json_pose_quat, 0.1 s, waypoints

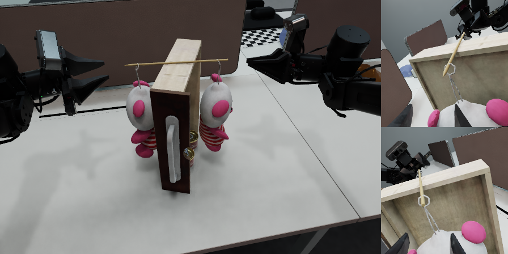R 443 -179 310, 27 96 4, 91 -24 -33, 35. L 459 147 312, 20 -98 5, -91 -21 -37, 34. Camera -38 35 598, 72 -11 -69, -15 -99 0
{"right": {"position": [0.443, -0.179, 0.310], "rotation": [0.527, -0.615, -0.319, -0.492], "gripper": 0.035}, "left": {"position": [0.459, 0.147, 0.312], "rotation": [0.343, 0.444, -0.529, 0.637], "gripper": 0.034}}

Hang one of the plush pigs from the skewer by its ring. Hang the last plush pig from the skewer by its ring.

{"done": true}
